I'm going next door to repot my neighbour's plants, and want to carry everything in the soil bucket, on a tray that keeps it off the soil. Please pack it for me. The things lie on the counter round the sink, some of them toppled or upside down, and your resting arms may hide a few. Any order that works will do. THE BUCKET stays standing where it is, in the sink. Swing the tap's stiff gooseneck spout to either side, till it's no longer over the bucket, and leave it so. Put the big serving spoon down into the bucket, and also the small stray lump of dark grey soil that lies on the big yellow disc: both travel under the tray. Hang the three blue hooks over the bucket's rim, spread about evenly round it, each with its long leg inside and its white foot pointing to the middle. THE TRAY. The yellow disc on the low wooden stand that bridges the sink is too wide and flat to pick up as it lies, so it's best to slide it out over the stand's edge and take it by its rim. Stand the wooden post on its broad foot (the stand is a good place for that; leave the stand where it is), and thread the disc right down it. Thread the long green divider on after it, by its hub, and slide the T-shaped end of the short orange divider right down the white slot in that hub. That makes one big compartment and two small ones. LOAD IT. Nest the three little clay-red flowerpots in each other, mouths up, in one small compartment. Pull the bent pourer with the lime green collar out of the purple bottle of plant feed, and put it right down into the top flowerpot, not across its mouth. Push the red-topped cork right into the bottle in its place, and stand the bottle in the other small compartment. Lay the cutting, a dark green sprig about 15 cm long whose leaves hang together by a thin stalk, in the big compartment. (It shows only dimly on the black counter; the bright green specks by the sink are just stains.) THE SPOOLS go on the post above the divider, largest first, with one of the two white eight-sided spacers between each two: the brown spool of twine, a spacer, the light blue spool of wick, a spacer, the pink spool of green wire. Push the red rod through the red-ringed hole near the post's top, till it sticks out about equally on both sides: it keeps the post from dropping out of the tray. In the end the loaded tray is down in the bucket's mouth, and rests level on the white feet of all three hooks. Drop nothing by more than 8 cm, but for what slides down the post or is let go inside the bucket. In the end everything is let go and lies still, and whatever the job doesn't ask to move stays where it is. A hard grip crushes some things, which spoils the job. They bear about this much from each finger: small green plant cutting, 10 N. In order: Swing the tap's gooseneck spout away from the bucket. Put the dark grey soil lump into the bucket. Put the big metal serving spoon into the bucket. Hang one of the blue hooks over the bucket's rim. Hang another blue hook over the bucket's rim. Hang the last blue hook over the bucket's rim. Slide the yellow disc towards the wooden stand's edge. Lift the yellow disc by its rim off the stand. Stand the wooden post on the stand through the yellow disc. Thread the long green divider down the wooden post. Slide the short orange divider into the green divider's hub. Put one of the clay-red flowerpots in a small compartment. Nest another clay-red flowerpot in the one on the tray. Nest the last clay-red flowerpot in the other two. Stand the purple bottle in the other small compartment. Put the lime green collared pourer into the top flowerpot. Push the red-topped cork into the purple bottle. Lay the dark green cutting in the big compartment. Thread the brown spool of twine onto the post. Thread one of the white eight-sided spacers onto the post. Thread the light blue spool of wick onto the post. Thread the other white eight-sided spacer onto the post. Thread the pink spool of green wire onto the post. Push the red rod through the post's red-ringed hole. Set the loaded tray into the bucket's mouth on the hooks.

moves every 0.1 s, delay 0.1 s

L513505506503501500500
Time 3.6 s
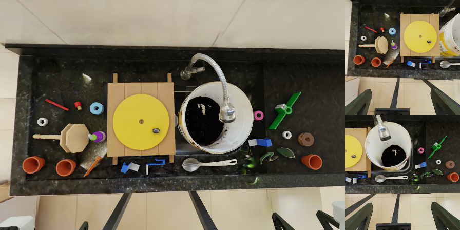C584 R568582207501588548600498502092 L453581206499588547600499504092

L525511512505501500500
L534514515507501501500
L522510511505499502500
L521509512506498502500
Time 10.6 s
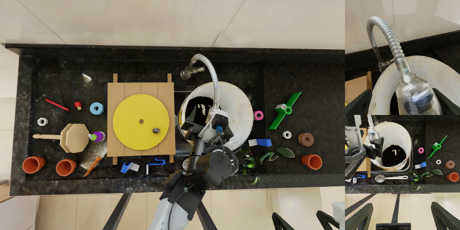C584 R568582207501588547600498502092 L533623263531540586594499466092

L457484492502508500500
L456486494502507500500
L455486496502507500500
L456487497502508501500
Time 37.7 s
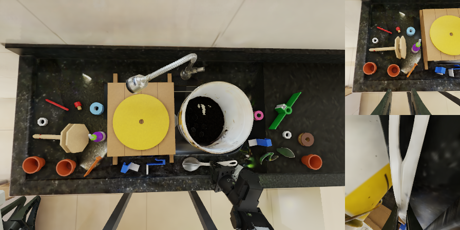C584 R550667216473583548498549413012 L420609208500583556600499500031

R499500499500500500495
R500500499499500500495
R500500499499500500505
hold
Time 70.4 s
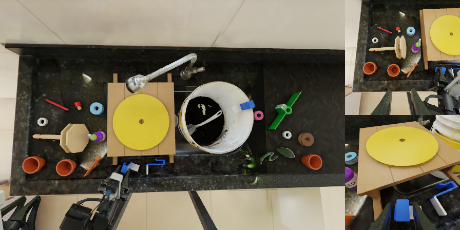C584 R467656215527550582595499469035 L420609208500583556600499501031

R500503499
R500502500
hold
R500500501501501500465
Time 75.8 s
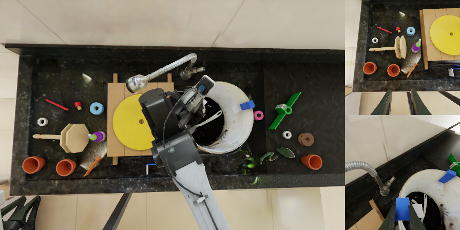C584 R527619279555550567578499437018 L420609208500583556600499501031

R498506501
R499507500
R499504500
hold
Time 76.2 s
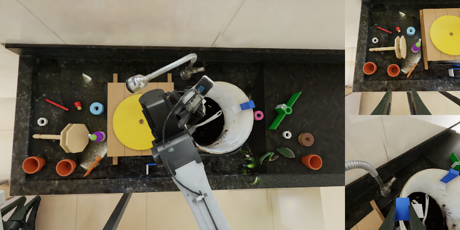C584 R527621279555550567578499437018 L420609208500583556600499501031

hold
hold
hold
hold
hold
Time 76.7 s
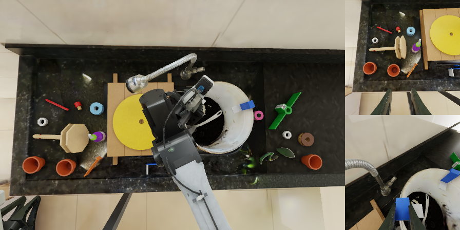C584 R526621279554551567578499438018 L420609208500583556600499501031

hold
hold
R500498500
R500498500
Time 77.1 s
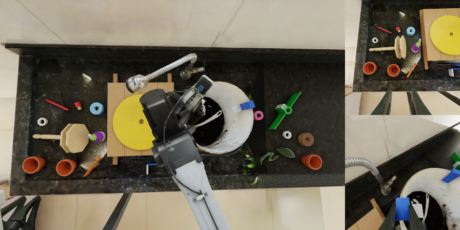C584 R526622279553552567579499439018 L420609208500583556600499501031

R502500500
R504502501
R504503501
R503502501
R501503501
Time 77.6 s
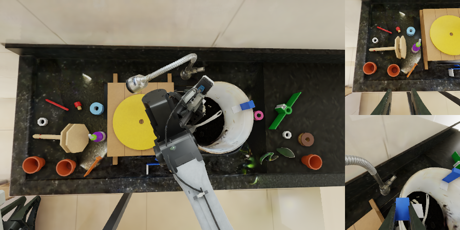C584 R527624280553551567579499438018 L420609208500583556600499501031

R500504500
R498505499
R496505499
R494506499
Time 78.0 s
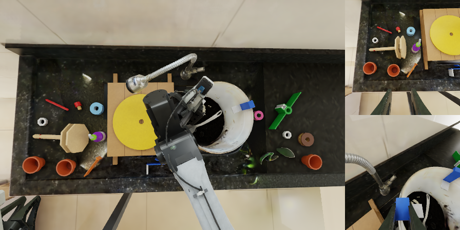C584 R527625280553551567579499438018 L420609208500583556600499501031

R494506499
R496509500
R497512500
R498513499
R498515499
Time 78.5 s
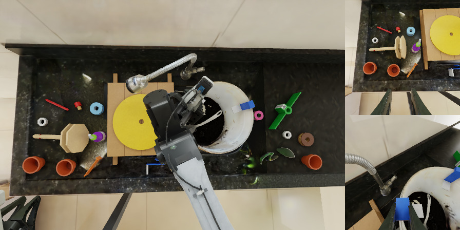C584 R527626280553551568579500438018 L420609208500583556600499501031

R498515499
R498514499
R498515499
R498516500
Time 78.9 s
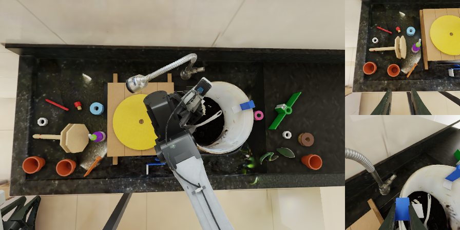C584 R527628280553551568579500438018 L420609208500583556600499501031

R498515500
R498516499
R498515499
R498514499
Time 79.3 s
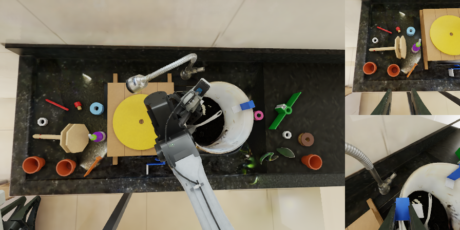C584 R527631280553551568579500438018 L420609208500583556600499501031

R498515500
R498516500
R498515499
R498515499
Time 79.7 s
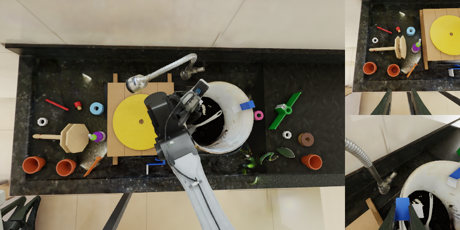C584 R527633281553551568579500438018 L420609208500583556600499501031

R498515499
R498515499
R498516499
R498516499
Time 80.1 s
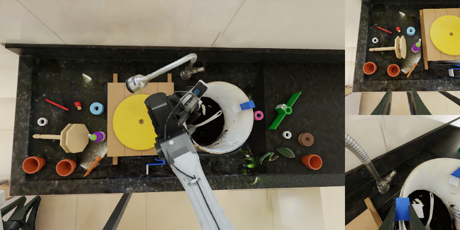C584 R527636281553551568579500438018 L420609208500583556600499501031

R498515499
R498512499
R498510499
R498509498
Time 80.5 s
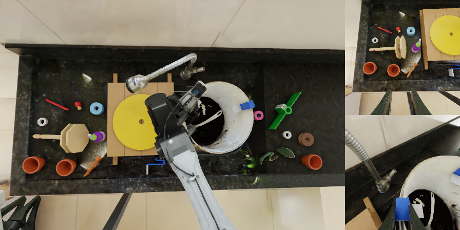C584 R527637281553551568579500438018 L420609208500583556600499501031

R498508498
R498508498
R498508498
R499508498
R499506499
R500503499
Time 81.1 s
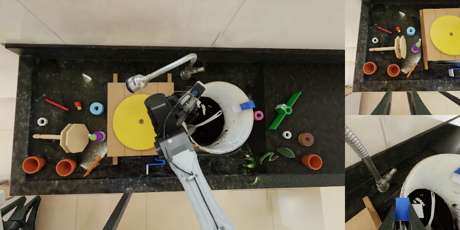C584 R526639281553551568579500438018 L420609208500583556600499501031

hold
hold
R501498499
R501498499
R501498499
R501498499
R501498499
R501498499
R501498500
hold
R501498500
R501498500
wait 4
R500498500501500500514
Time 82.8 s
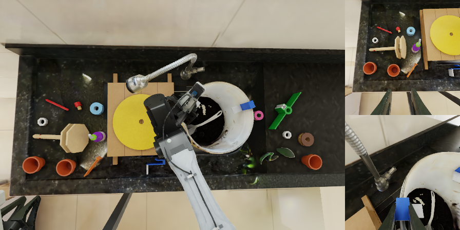C584 R526640281553551567579499438018 L420609208500583556600499501031

R500498500501500500512
R500498500501500500510
R497497502
R497497502
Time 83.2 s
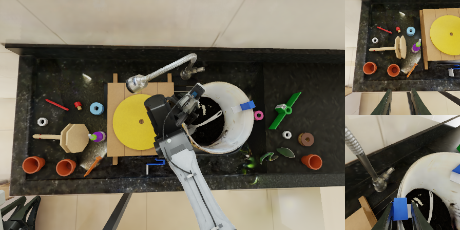C584 R527640280555550566578497437029 L420609208500583556600499501031

R497497502
R497498502
R497498502
R497499501
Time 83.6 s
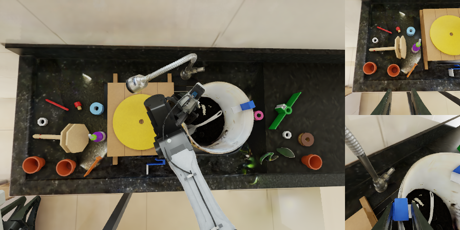C584 R527640280555550567578498437029 L420609208500583556600499501031

R498499501
R498498501
R499498500
R499498500
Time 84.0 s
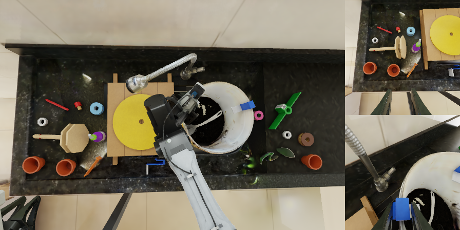C584 R527640280554551567578499438029 L420609208500583556600499501031

R499498500
R500498500
R500498500
R500498500
hold
hold
hold
R500498500
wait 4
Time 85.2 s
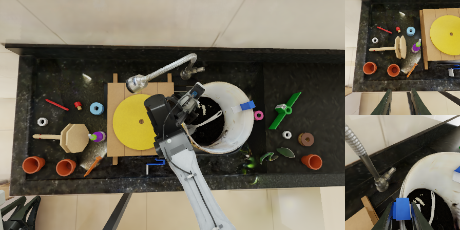C584 R527640280554551567578499438029 L420609208500583556600499501031

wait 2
R494495490499500500500
R488489479
R480485470497498502500
R476483466497495504500
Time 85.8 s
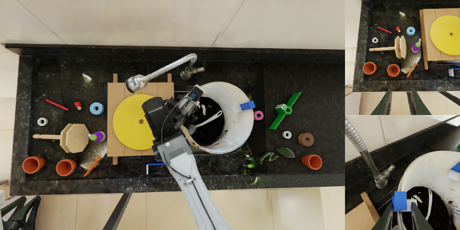C584 R523638275553553566580496440029 L420609208500583556600499501031

R478485469497495505500
R481492467494493505500
R481498465492492504500
R480502461491490504500
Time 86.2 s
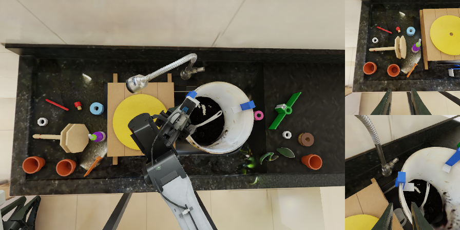C584 R517632264545558568584497446029 L420609208500583556600499501031

R484503473494493503500
R484508472494492504500
R484514469493492503500
R480517463492490504500
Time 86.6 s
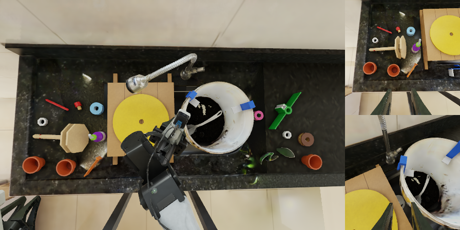C584 R512632253537564567589496455029 L420609208500583556600499501031

R483511475495493504500
R484512475495493504500
R486516471494493504500
R483520463492491503500
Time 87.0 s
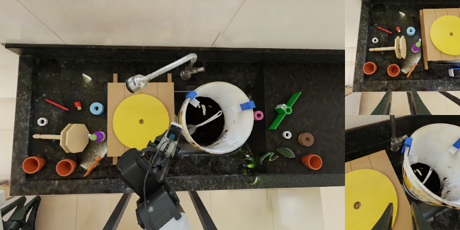C584 R507635244529569567593496464029 L420609208500583556600499501031

R485516472493493503500
R485516473493493503493
R485518470493493503493
R482520463492491503500
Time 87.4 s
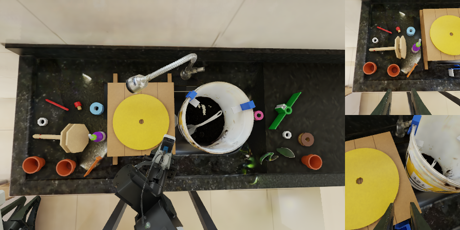C584 R502639234521574564596496473023 L420609208500583556600499501031

R485516472494493503500
R485516472493493503500
R485517470493493503500
R482520463491491503500
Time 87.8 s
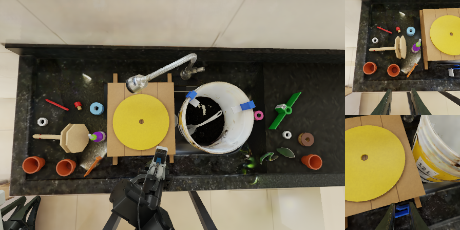C584 R497643224514578561598497482023 L420609208500583556600499501031

R486516472493494503500
R486516472493494503500
R485517468493493503500
R483519463492492503500
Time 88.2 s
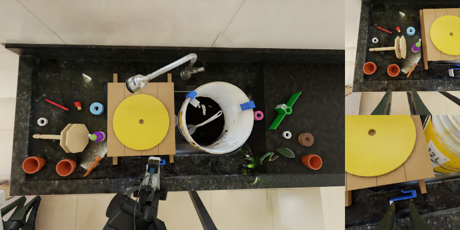C584 R492647214506582556600498492023 L420609208500583556600499501031

R487517471493494503500
R491519478494495501500
R493521483494496500500
R494522484495496498500
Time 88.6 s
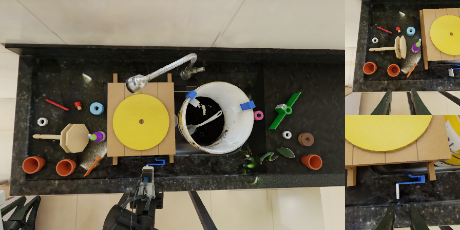C584 R488651206500585552600501499023 L420609208500583556600499501031

R496523486495496498500
R499525488495497496500
R501525489495497495500
R501525490495498495500
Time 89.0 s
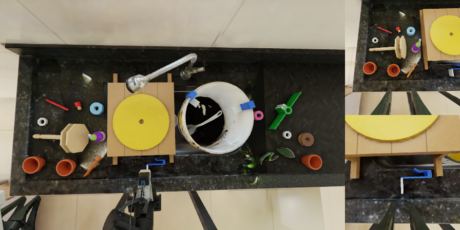C584 R486653203497586551600502502023 L420609208500583556600499501031

R501522495496498496500
R502520500497499497500
R503519503498500498500
R505519503498500497500
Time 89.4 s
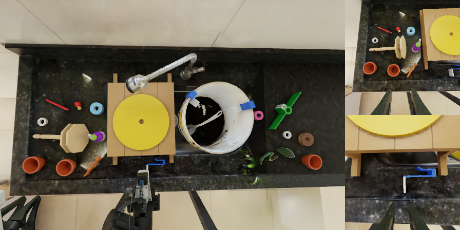C584 R485654203495586551600504504023 L420609208500583556600499501031

R506519500497500496500
R507518499497500495500
R507518499497500495500
R507518499497500495500
R507518499497500495500
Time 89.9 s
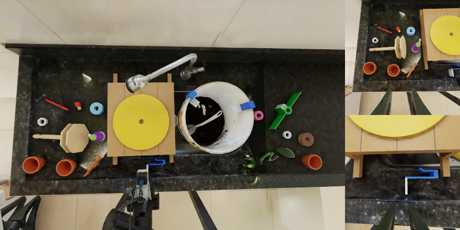C584 R485656204495586551600503504023 L420609208500583556600499501031

R505514499497500496500
R502507500
R500502500
hold
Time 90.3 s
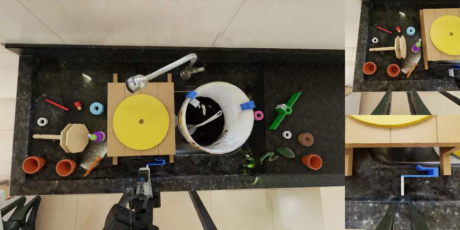C584 R486659203498587549600500504023 L420609208500583556600499501031

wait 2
R499507505
R498512509
R498512509
R497509508
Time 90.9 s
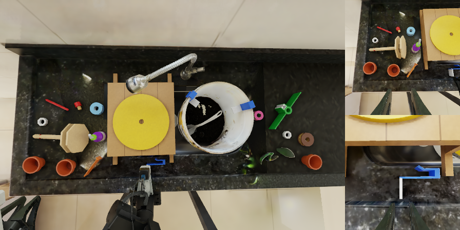C584 R487663205499588548600499503023 L420609208500583556600499501031

R495506508
R496506508
R495506508
R494504507
